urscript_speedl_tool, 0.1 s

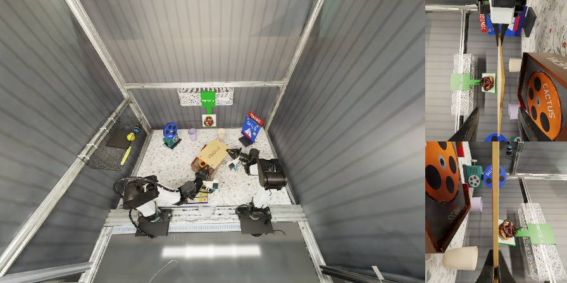R 91 726 501, -87 0 49, -1 -100 0, 4. L -48 723 365, 49 -1 87, 1 100 0, 44. Camera 901, -2 78 63, 100 2 0

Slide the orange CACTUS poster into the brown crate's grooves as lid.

speedl(in_tool([0.000, 0.000, 0.000, 0.00, 0.00, 0.00]), a=5) # right
rq_move(255) # right
speedl(in_tool([0.000, -0.003, 0.066, 0.00, 0.00, 0.00]), a=5) # left
rq_move(135) # left
